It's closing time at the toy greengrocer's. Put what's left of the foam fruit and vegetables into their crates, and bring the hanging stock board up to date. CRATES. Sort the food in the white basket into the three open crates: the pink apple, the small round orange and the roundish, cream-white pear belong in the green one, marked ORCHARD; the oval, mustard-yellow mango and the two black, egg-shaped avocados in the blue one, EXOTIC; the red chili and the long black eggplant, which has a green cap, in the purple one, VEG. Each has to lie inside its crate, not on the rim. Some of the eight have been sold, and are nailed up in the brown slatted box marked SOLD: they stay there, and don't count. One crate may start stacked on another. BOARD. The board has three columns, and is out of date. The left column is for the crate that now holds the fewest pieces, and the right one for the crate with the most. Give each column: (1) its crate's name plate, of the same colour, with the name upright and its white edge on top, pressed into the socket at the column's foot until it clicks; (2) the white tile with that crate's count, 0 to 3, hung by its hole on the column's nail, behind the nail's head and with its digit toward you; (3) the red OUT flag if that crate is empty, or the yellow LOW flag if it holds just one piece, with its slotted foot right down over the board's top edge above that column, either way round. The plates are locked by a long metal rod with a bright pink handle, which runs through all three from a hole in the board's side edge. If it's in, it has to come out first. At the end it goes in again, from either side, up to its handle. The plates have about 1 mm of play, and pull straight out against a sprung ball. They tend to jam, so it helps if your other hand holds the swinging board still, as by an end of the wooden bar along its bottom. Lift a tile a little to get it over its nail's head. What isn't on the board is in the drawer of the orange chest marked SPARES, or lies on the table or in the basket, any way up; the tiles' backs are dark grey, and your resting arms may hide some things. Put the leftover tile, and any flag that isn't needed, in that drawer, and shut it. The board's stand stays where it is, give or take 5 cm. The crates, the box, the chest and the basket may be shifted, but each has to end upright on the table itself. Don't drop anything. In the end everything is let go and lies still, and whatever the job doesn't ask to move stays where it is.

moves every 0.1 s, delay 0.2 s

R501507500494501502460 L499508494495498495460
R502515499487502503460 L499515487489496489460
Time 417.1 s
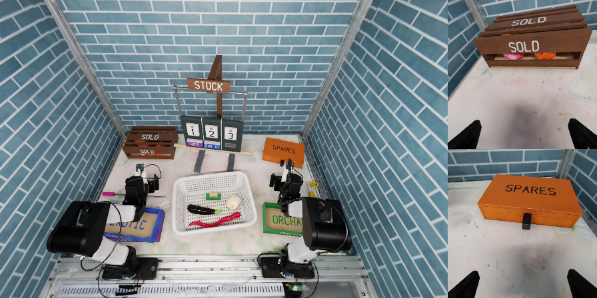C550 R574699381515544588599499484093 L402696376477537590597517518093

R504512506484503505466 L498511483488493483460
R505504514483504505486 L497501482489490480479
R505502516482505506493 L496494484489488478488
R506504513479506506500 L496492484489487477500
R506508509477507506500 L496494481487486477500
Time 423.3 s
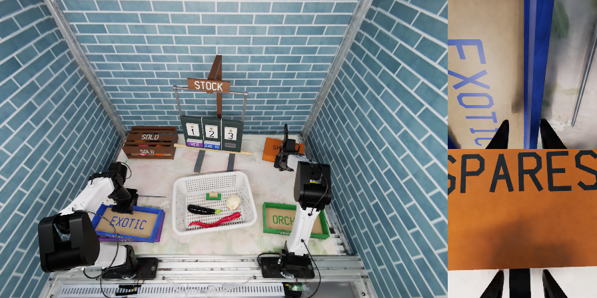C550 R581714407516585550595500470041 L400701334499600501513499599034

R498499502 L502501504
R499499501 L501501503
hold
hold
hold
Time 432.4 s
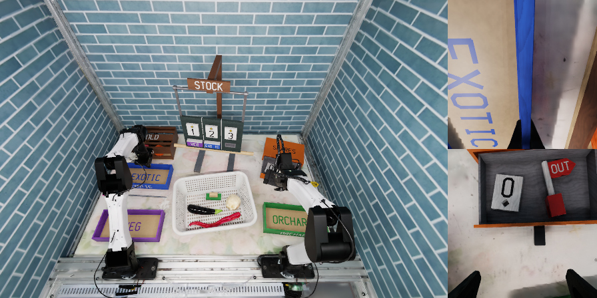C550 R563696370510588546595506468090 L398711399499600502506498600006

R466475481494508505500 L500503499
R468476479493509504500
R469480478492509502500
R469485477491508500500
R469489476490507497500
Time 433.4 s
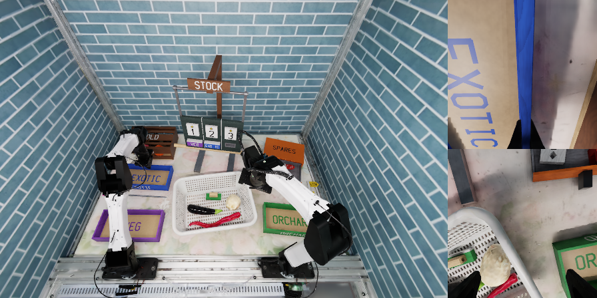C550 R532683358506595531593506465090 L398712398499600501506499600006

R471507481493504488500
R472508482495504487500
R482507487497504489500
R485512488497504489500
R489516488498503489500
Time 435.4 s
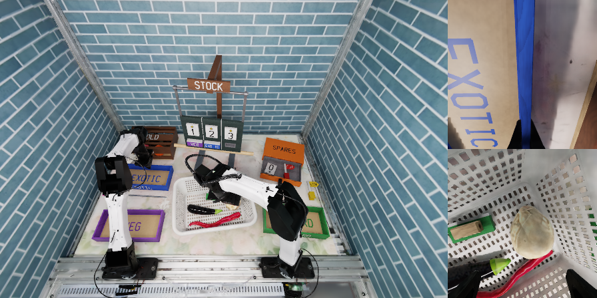C550 R504694346520596521594487469090 L398712398499600501507499600006

R511509500499501493500
R511508499499501494500
R509505499499501495500
R506501499500501497500
R503500499
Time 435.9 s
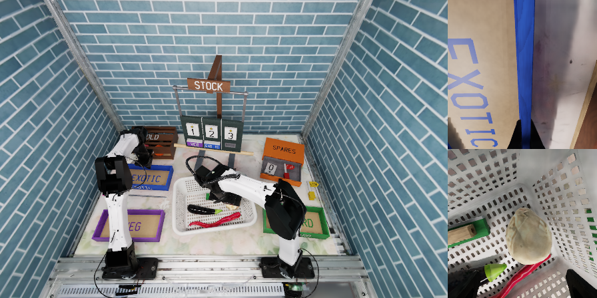C550 R506696346524595521593483469090 L398712398499600501507499600006

R502500499
hold
hold
hold
hold
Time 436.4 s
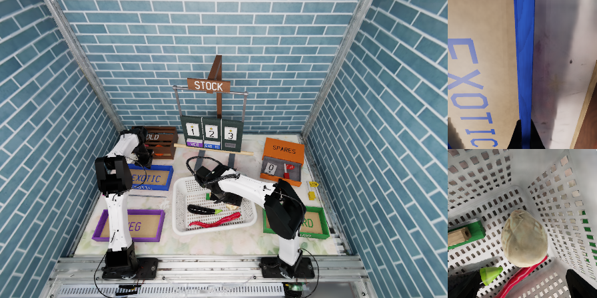C550 R507696347526594521593481468090 L398712398499600501507499600006

L500501500500500500521
L500501500500500500521
L500500500500500500517
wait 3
R501512503500498500500 L500488498
R504524506500496500500 L500477498
R503523507500496501500 L500477499
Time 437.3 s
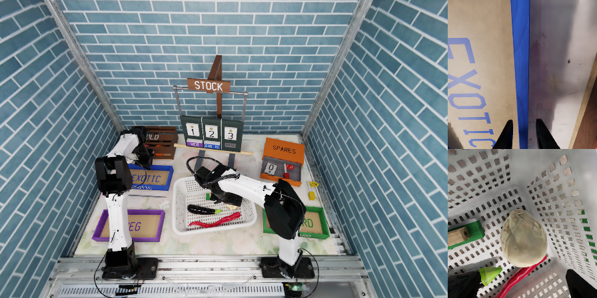C550 R508696346527594521593481468090 L398713399499600501507499600025

R499519510501497502500 L500470501
R495513512502497503500 L500471499
R495512510502497503500 L500471498
R498514509502498502500 L500480498
R499514508502498502500 L500490496
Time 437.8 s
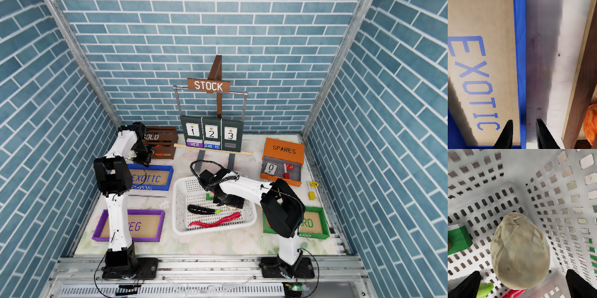C550 R510704347528594519593479469090 L398705399499600502507498600025

R498513509502498502500 L500494497
R497509508502498502500 L500494499
R496507509502498502500 L500494501
R497507508502498502500 L500496501
R498509508 L500498501
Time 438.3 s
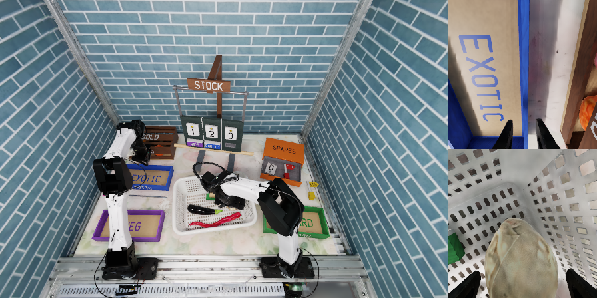C550 R511709348528594519593479470090 L398702398499600501507499600025

R499510507
R499509507
R498506507
R497503507
R496501506
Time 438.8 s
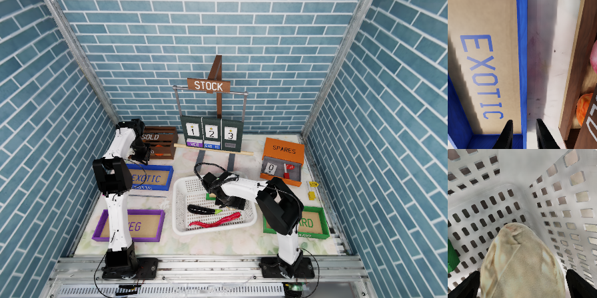C550 R512712348527594520593479470090 L398701398499600501507499600025

R497501505
R497501505
R498500504
R499500503
hold
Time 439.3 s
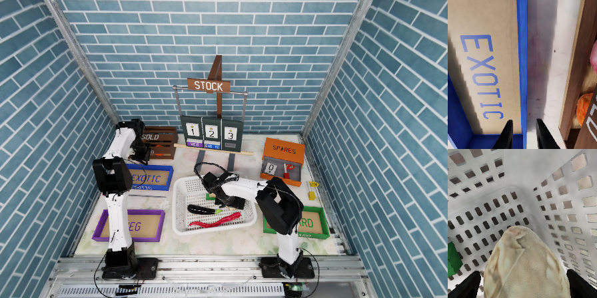C550 R511712349526594521594481471090 L398701398499600501507499600025

hold
hold
hold
R500500500500500500495 L500501500500500501520
R500500500500500500495 L500501500500500501520
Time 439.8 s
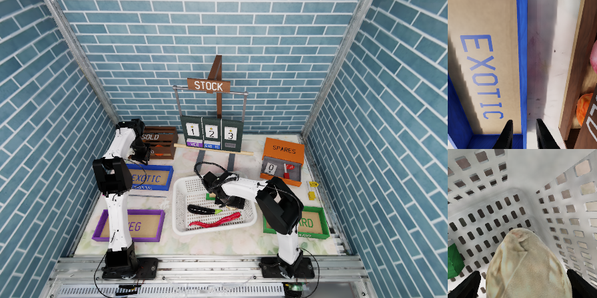C550 R511712350526594521594481471090 L398701398499600501507499600025

R500500500500500500492 L500501500500500501510
R500500500500500500492
R500500500500500500492
R499500500500500500492
R500500500500500500492
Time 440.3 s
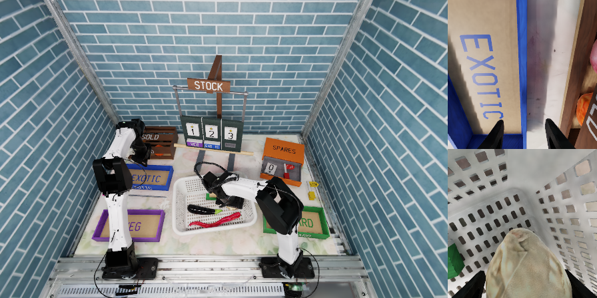C550 R511712350526594521594481471078 L398701398499600501507499600045

R500500500500500500492
R499500500500500500492
R499500500500500500492
R499500500500500500495
R499499500500500500495
